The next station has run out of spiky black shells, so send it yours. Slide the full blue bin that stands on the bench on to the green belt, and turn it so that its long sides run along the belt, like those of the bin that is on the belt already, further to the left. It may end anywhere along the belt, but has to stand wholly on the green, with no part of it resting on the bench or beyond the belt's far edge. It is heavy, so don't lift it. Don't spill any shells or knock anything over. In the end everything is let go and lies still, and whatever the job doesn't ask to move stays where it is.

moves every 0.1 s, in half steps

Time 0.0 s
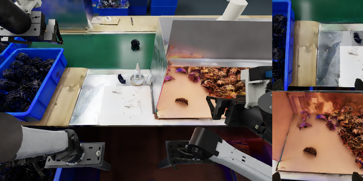C555 R565583302494553584600502506093 L430561339497587549600502502093

L488518509495498504460
L474534517491496508460
L460558525483494513470
L449572528480494519490
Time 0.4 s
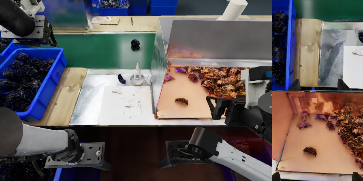C555 R565583302494553584600502506093 L428565341495589546600504503049

L443576527478492522495
L454550520486494520500
L453548517486496520500
L450554515483496522500
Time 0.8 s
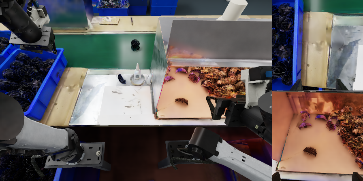C555 R565583302494553584600502506093 L421576345485592536599514506044

L444572514477494524500
L453562510480496519500
L451560504481496521500
L449560501482496524500
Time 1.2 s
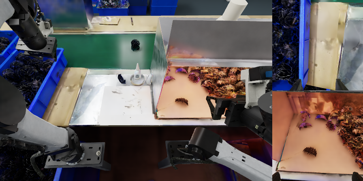C555 R565583302494553584600502506093 L415585347478594527597522506044

L444572500476496525500
L455560497479496520500
L455558495479498520500
L455552490481498521500
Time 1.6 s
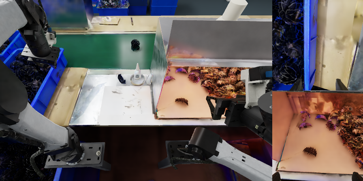C555 R565583302494553584600502506093 L409596347467593517595532504044

L457556487479498520500
L460554486478498518500
L469536489484498516500
L472528488486498513500
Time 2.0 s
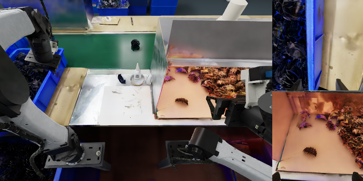C555 R565583302494553584600502506093 L404604347461592509592539502044

L476524486486498513500
L479528484485500510500
L481528480485500510500
L483524481486500508500
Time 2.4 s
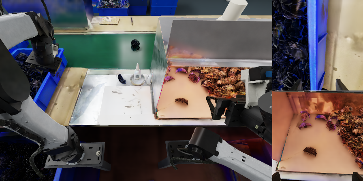C555 R565583302494553584600502506093 L402607346457590506590543501044

L482522483486498508500
L482524483486498508500
L485522482487498506500
L489518482488500505500
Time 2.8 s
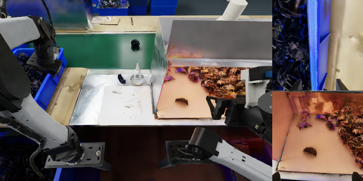C555 R565583302494553584600502506093 L401609346455589504589545500044

L491510483491500504500
L493510484491500504500
L493508484492498502500
L495508485492498502500
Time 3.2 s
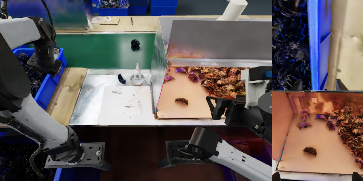C555 R565583302494553584600502506093 L400610346453588503589547500044

L496506486493500500500
L497506489493500500500
L500504493
L500502496
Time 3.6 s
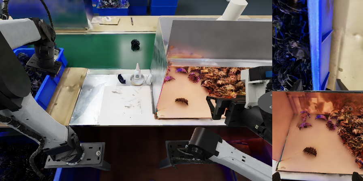C555 R565583302494553584600502506093 L400610345453588501588547499044

hold
hold
hold
hold
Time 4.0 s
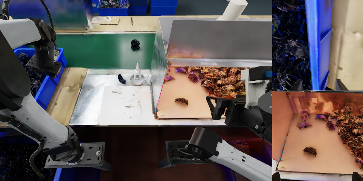C555 R565583302494553584600502506093 L400611344453588500588547498044

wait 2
L501496503
L501496503
L501498503
L501498503
L501496503
L501496503
L501496503
L501498503
hold
L488512500
L481524501
L479526500
L483538497500498500500
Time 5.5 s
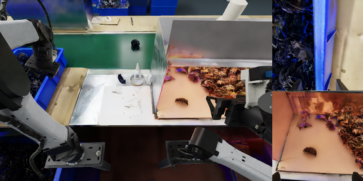C555 R565583302494553584600502506093 L397611344452588501588548499044

L489542496
L489542496
L489538496
L490532497
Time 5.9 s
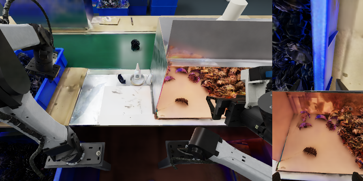C555 R565583302494553584600502506093 L396615344452588500588548499044

L493532496
L491534495
L492536493
L494532494498498496495
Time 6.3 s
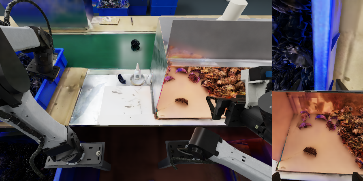C555 R565583302494553584600502506093 L394617344452588500588548500044

L499526495498500496495
L501522494498500496493
L501520494498500496493
L502520492498500496493
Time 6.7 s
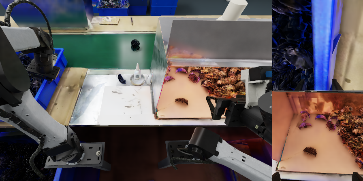C555 R565583302494553584600502506093 L394618344452588501588548500034

L502520492498500496493
L504518493498500496493
L502512497498500496493
L503506499499500497493
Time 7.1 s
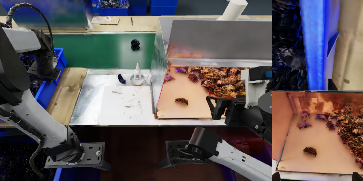C555 R565583302494553584600502506093 L394620343453588499588547499023

L500502500500500500493
L502500501500500500493
L503500502500500500493
L504500500501500498493
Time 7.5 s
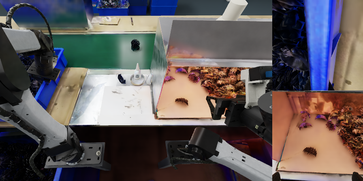C555 R565583302494553584600502506093 L393620344452588499588548499017

L504500500501500498495
L503500499501500498495
L503500499500500500506
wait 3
L514502504500508496500
L530506508501516491500
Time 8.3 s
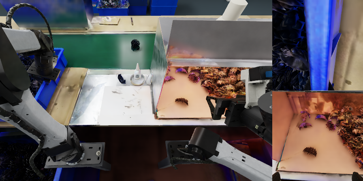C555 R565583302494553584600502506093 L393620344452588499588548499017

L551508508500526488500
L572510511498534483500
L600512511496544479500
L622514513496552475500
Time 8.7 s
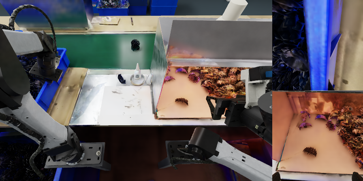C555 R565583302494553584600502506093 L397620344452587504587549495017

L632514512496554475500
L631514509496554475500
L626512510497550477500
L620510509496548479500
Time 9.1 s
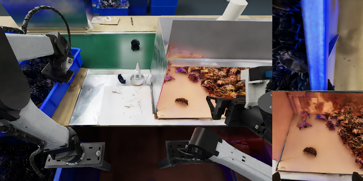C555 R565583302494553584600502506093 L411620345456589512587546482018

L617508510497548482500
L616504511498548483500
L615502518499550486500
L614498522503550488500
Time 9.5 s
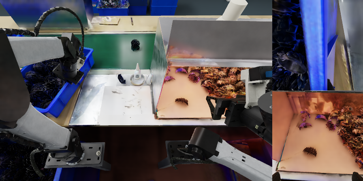C555 R565583302494553584600502506093 L423620345459589518584545471018

L609494531504550489500
L607490534506550490506
L603486546509550492500
L601480554513552494500
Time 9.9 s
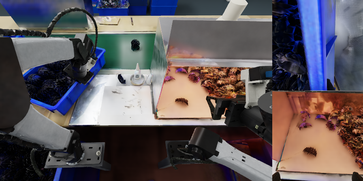C555 R565583302494553584600502506093 L434620347463589524580544460019

L595474564515552497500
L589468574517552498500
L581462588521554500500
L575454599524554502500
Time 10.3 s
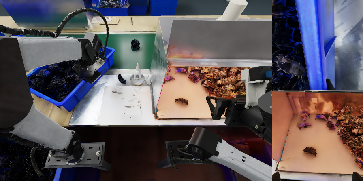C555 R565583302494553584600502506093 L442620350466589530575545451019

L564450609527556506500
L556446615528556507506
L539440620529554510500
L526436623532550512500
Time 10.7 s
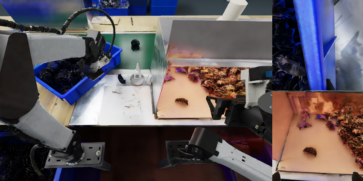C555 R565583302494553584600502506093 L445620357470589535566546440020

L509434628532548512500
L496430631535544511500
L483430633535542511500
L476430634535540511500
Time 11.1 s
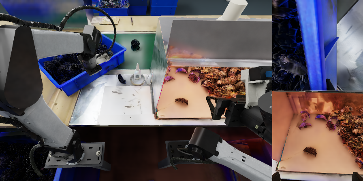C555 R565583302494553584600502506093 L443619365474588540555548431019

L467428633536540514500
L459424631536540514500
L453424630537540517500
L448422630536542518500
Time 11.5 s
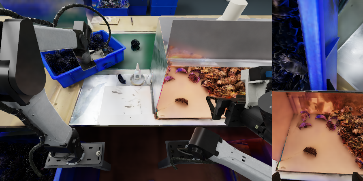C555 R565583302494553584600502506093 L437619373478587544547548426019

L446420630537542519500
L444418629536544521500
L442418628536546521500
L440418627535546523500
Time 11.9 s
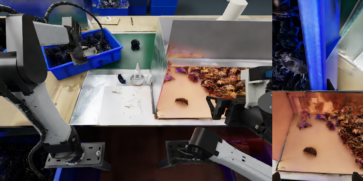C555 R565583302494553584600502506093 L427619383484587547535550421019

L440420627535546523500
L440420625534548522500
L441422623532548521500
L441426618531548522500
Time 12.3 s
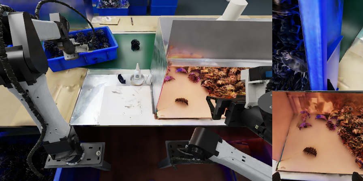C555 R565583302494553584600502506093 L417620392488586550523551417018

L444424618529548521500
L446422614530548520500
L466424596529540517500
L471420590531536518500
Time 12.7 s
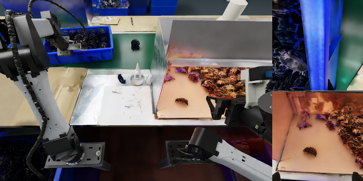C555 R565583302494553584600502506093 L407622401495586550509551414018

L476410585532532516500
L476408590534530517500
L482418580531524514500
L491426564528520512500
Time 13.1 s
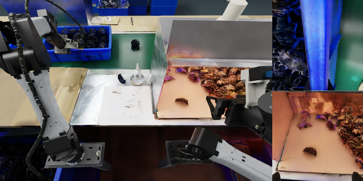C555 R565583302494553584600502506093 L403622405497587550503550413018

L497432554525516510500
L497438549525514510500
L495442548523514509500
L495448545521512508500
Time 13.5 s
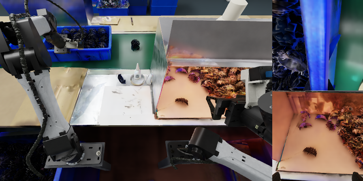C555 R565583302494553584600502506093 L403622405498588548503548413018

L494454543519512507500
L494458543518512508500
L494458543521512508500
L494456543521512508500
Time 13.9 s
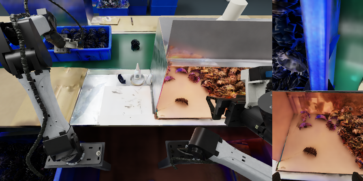C555 R565583302494553584600502506093 L403622405499588547503547412018

L494456543521512508500
L494458543521512508500
L494456543521512508500
L495458541521510508500
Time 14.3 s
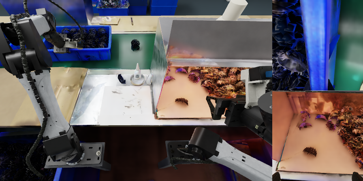C555 R565583302494553584600502506093 L402622405499588548502548412018

L499458538521508508500
L501458535519506507500
L503460532518506506500
L504460530516504505500
